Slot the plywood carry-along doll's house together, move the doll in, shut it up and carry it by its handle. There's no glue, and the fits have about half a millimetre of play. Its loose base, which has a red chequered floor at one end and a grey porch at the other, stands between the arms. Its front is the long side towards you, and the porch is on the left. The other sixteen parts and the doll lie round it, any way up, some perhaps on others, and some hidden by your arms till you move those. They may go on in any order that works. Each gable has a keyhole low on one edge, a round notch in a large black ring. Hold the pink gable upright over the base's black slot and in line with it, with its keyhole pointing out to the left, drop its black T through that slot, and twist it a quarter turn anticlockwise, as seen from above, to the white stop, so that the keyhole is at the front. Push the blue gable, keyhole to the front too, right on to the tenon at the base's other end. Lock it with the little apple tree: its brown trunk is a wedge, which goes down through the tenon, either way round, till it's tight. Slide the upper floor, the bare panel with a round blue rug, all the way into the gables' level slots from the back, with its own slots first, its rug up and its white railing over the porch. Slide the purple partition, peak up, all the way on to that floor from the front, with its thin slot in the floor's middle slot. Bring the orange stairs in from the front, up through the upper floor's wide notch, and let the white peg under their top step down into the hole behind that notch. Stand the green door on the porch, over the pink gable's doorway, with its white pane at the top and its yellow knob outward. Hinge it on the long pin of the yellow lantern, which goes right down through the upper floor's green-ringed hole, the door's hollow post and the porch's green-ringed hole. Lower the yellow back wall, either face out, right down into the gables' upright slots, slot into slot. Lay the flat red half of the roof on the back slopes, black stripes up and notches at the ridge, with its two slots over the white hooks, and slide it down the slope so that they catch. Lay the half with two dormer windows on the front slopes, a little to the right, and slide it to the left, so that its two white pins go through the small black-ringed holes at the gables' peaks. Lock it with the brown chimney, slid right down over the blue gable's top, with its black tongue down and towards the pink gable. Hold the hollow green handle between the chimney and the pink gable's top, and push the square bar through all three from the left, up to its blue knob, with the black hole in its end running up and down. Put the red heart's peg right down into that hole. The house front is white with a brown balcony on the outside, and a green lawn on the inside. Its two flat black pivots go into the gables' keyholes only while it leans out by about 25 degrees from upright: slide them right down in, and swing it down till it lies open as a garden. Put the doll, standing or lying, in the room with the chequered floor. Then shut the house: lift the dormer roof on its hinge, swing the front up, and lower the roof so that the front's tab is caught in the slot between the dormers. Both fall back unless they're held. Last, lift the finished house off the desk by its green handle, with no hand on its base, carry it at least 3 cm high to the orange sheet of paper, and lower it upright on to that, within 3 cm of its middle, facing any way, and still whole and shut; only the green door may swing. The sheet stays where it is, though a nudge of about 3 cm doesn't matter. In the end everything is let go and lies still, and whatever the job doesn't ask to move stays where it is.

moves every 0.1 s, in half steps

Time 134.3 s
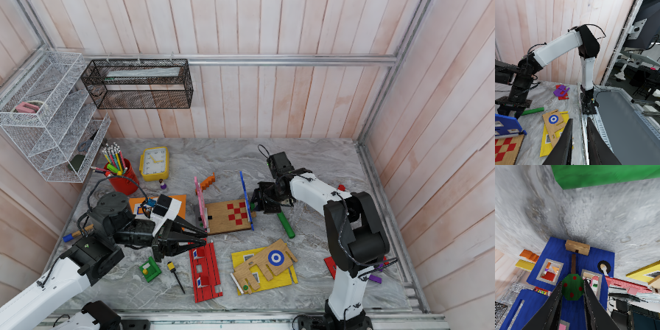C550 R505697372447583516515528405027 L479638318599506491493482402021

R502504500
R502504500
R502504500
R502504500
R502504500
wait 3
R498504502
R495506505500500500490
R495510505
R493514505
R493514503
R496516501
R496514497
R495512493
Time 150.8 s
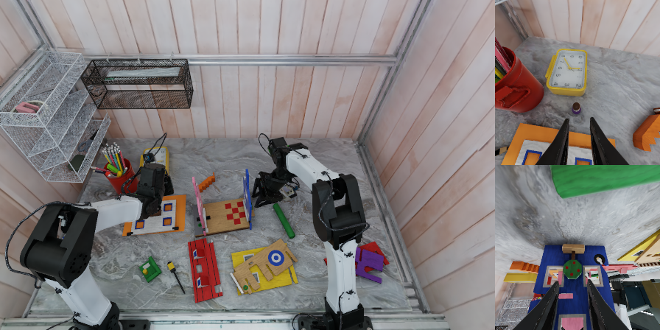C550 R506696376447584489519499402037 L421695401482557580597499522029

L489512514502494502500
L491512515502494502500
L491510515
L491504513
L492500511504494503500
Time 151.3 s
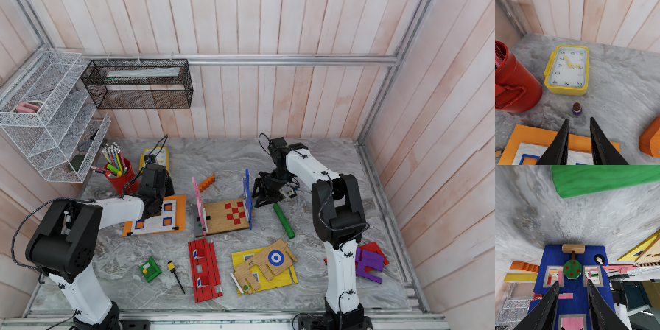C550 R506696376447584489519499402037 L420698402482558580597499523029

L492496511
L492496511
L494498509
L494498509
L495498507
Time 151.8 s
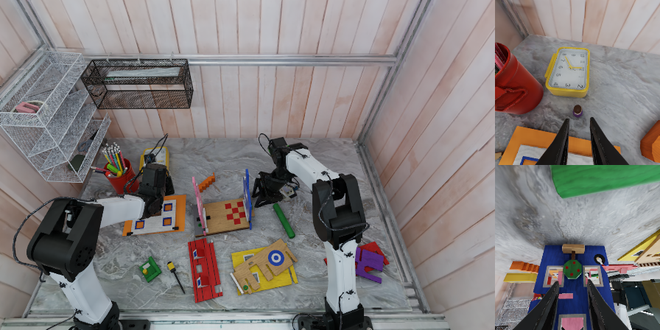C550 R506696376447584489519499402037 L420698403480557580597500524029

L495498503
hold
hold
hold
hold
L500512510502502498500
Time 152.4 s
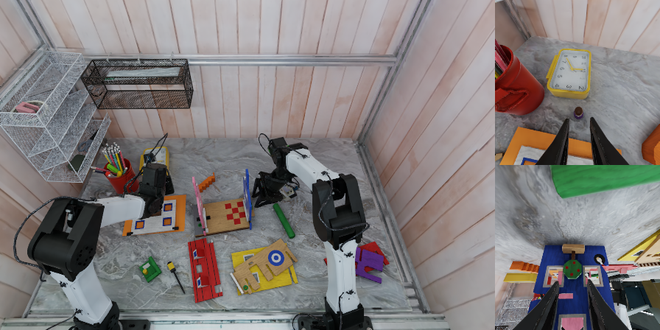C550 R506696376447584489519499402037 L419697403479556580597500525029

L500522522504502499500
L497536526
L499538524
L502528523
L506514520502506498500
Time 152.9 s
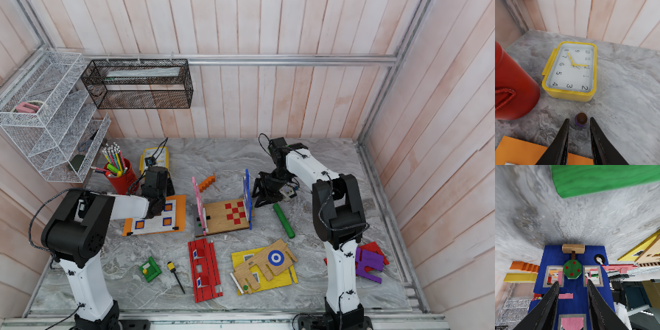C550 R506696376447584489519499402037 L417705407477556580596500527029

L507510516502506498500
L508510512500506498500
L506516509498506500500
L507516505498506500500
L507516505498506500500
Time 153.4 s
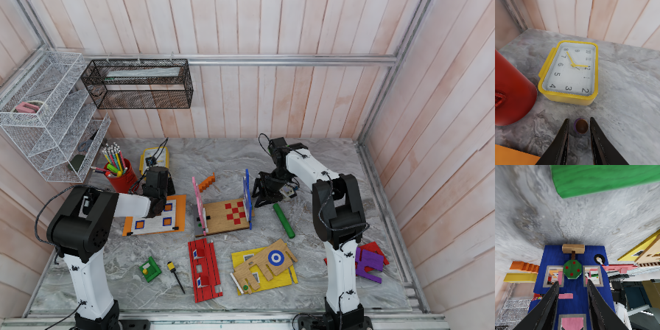C550 R506696376447584489519499402037 L417707408477555580596500528029

L507516505498506500500
L505518505496506499500
L505514503496506499500
L507508504498506500500
L510504502498508500500
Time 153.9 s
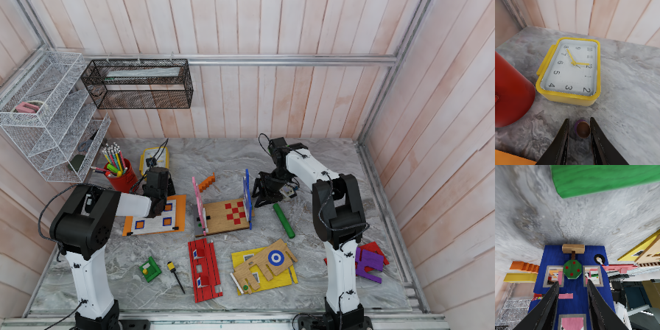C550 R506696376447584489519499402037 L416709409477556580596500528029

L510504502498508500500
L510506500498508500500
L508506500498506500500
L506506499498506500500
L504506499
L504504499
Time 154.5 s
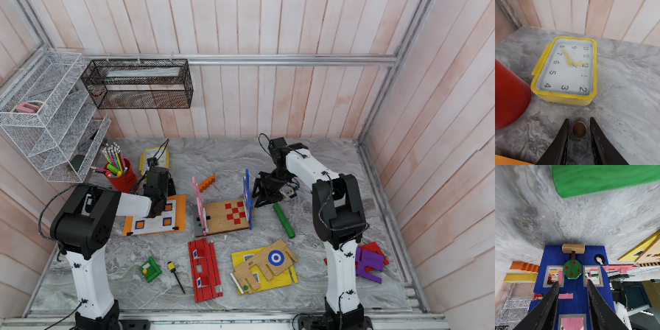C550 R506696376447584489519499402037 L418709409479556580597499525029

hold
hold
hold
L498502498500500500476
L498502498498500500476
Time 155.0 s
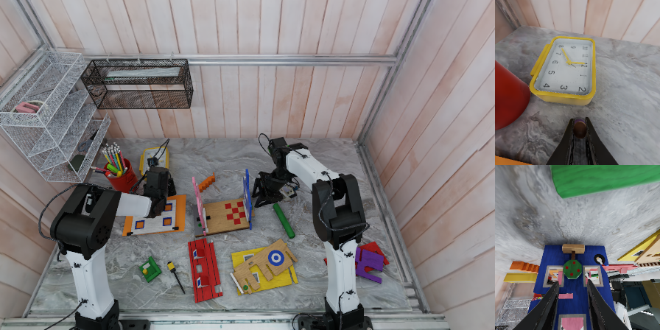C550 R506696376447584489519499402037 L418710409480556580597499525016

L498502498498500500490
L498502498498498500492
L498502498498498500492
L498502498500498500492
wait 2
L497490493496500501490
L498478491493500503490
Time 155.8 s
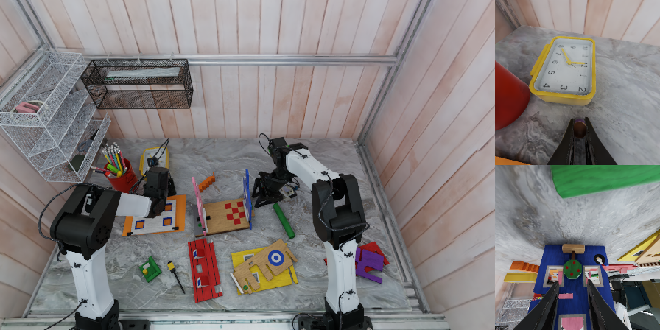C550 R506696376447584489519499402037 L418710409480556580597499525015

L498462489493500503490
L498448487
L500434488
L502422492502500500490
L503406482502502500490
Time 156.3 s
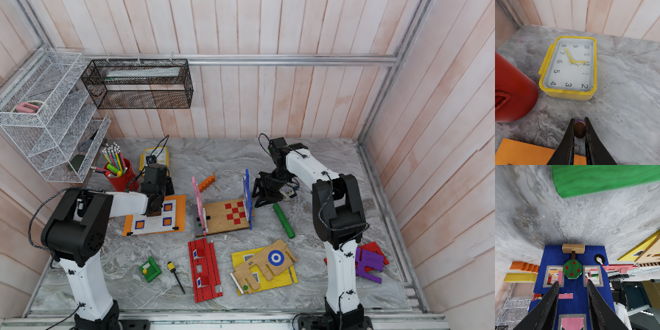C550 R506696376447584489519499402037 L417705406479561577597502525015

L506396471500504500490
L506378448500506500490
L507368432500508500490
L507368414500510500490
L512382400498512502490
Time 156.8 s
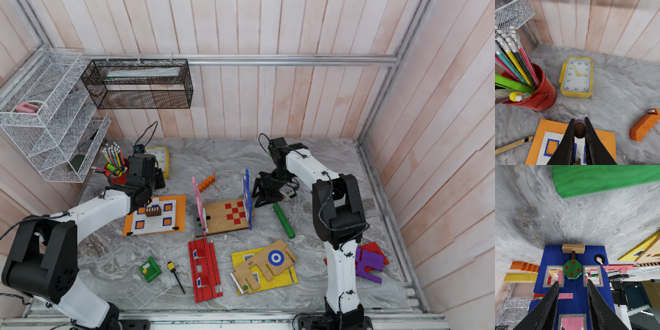C550 R506696376447584489519499402037 L416680397481558579597501523015

L524406387494516501490
L536426379491518502490
L548452389491520502490
L554468405491518502490
L553478419493516503490
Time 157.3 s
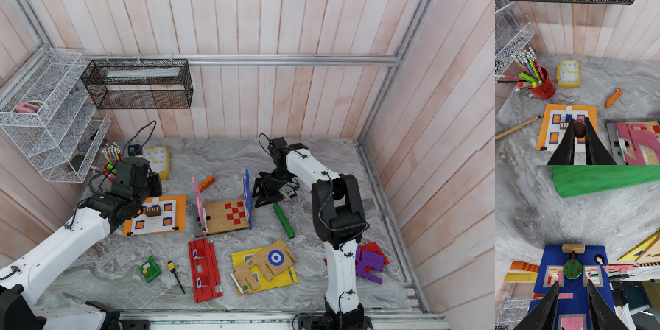C550 R506696376447584489519499402037 L426664379492557581599500510015

L532492443493508503490
L536486452498508502490
L545480456502510498490
L563470451507514497490
L546466462509510498490
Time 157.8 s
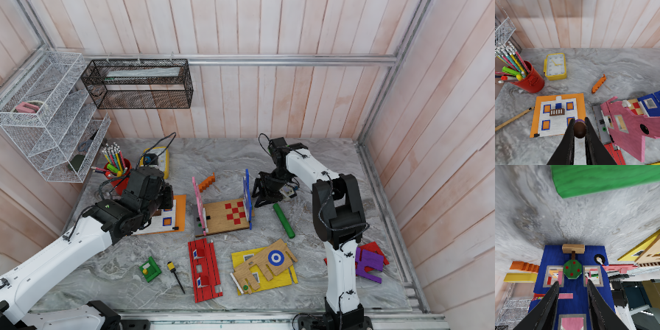C550 R506696376447584489519499402037 L439663370501560580600501498015

L545468468509508496490
L553470472509508496490
L568466467509512496490
L556466474509510494490
L554470482509510494490
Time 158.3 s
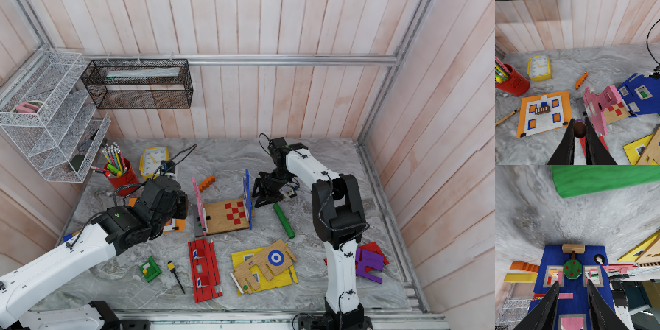C550 R506696376447584489519499402037 L451661364510559580599500487015

L562478484509510494490
L579480483509514494490
L570476485510512492490
L568478497512510490490
L573484504513510488490
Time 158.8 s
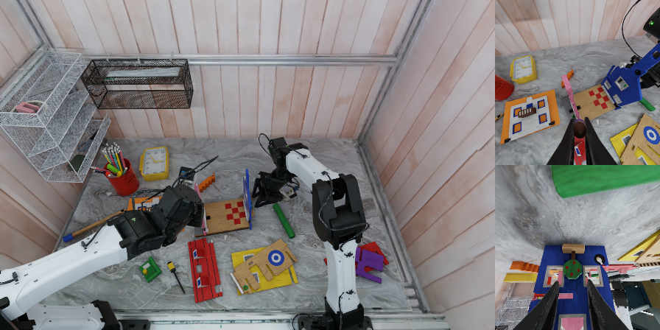C550 R506696376447584489519499402037 L464663360519559579597500477015

L587490505513512488490
L575486505513510488490
L571492514513510486490
L568498526513508486490
L575512531513510486490
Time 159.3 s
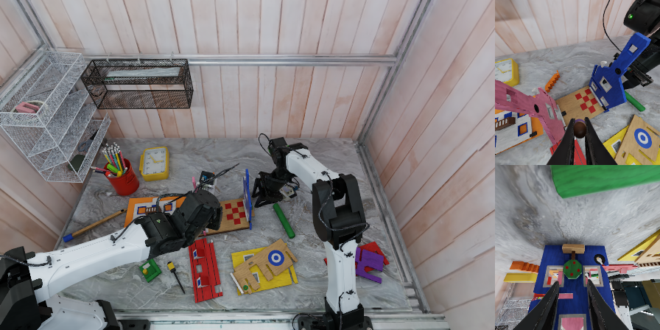C550 R506696376447584489519499402037 L476668361525557578595499470015

L565508523511510488490
L556510527511510488490
L550518534511508488490
L551536543508508491490
L539530532505508493490
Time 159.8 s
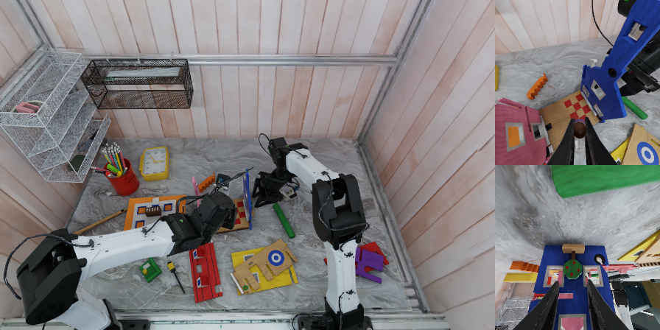C550 R506696376447584489519499402037 L486677367529555578594498467015

L528534534507506493490
L526532536508506491490
L525548538507506493490
L518564530502506498490
L512556523
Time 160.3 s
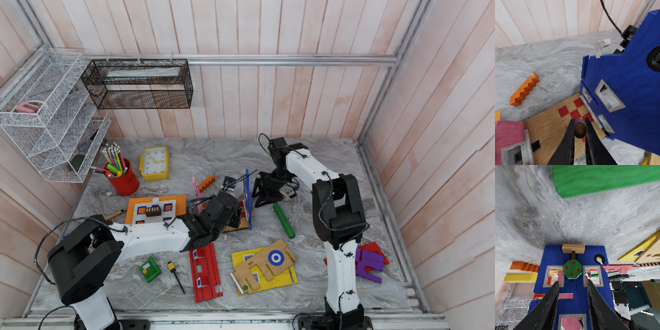C550 R506696376447584489519499402037 L490691374530556578594498465015

L511540518505504497490
L507526516505504497490
L508516512505504497490
L503514507
L499516504502502498490
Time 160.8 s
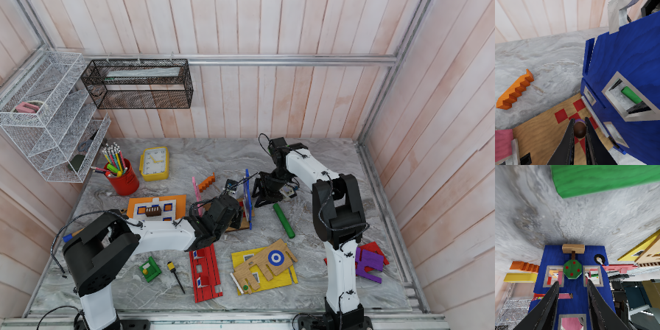C550 R506696376447584489519499402037 L490697377530555578594498465015

L496518501
L496520501500502502490
L496518501
L496518501500502502490
L496516499
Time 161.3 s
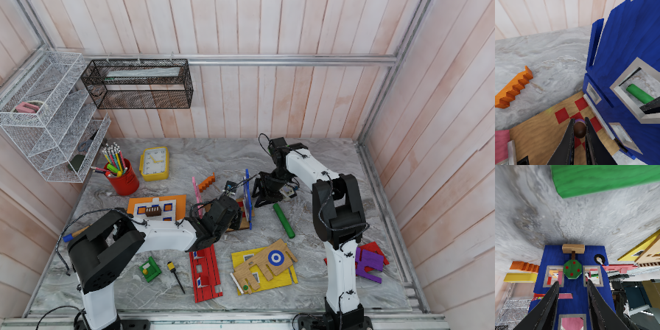C550 R506696376447584489519499402037 L490700377529556578594499465015

L496512497
L498508498
L498504498
L500504498
L500504498
L498504498
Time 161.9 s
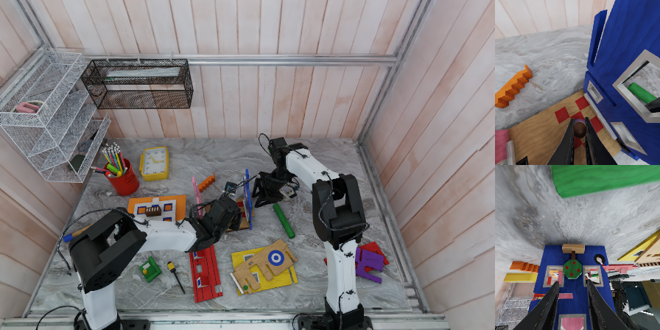C550 R506696376447584489519499402037 L489701377530556577594499465015

L498504498
hold
hold
hold
hold
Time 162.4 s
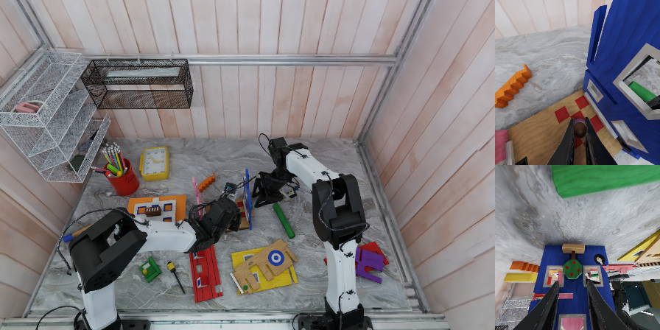C550 R506696376447584489519499402037 L489701377530556577593499464015

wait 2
L500506502
L500510502502496500490
L500514502
L500516502
L498512500
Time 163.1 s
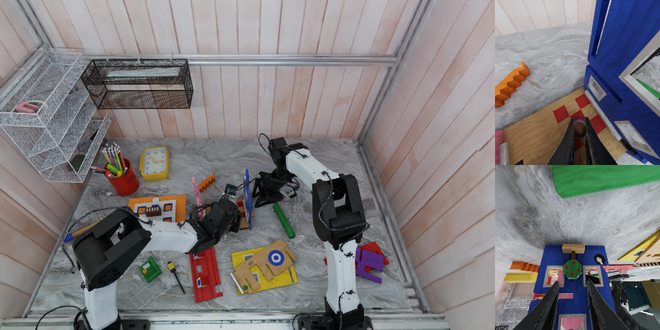C550 R506696376447584489519499402037 L489704377530556577593500464015

L500508500502496500490
L498504500
L498504500
L498504498
L498504498
